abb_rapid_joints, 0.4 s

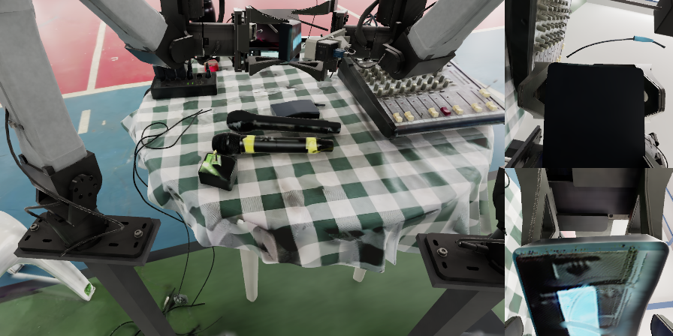R joints 22 108 47 58 -53 -81, 362 -14 189, 25 97 -2, 17 -2 98, 92. L joints -24 98 44 45 56 -93, 324 15 199, 17 -98 -9, 19 -5 98, 65. Camera -252 0 412, 72 11 -68, 10 -99 -5
T_ROB_R: MoveAbsJ [22.4,107.7,47.4,58.4,-53.1,-81.3], vmax, fine, tool0;
T_ROB_R: g_MoveTo 91.9;
T_ROB_L: MoveAbsJ [-23.9,98.0,44.0,44.9,55.8,-92.7], vmax, fine, tool0;
T_ROB_L: g_MoveTo 64.7;

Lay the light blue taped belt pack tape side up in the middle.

T_ROB_R: MoveAbsJ [22.5,107.9,47.5,58.5,-52.9,-81.3], vmax, fine, tool0;
T_ROB_R: g_MoveTo 50.3;
T_ROB_L: MoveAbsJ [-23.8,97.9,43.9,45.0,55.5,-92.8], vmax, fine, tool0;
T_ROB_L: g_MoveTo 36.7;
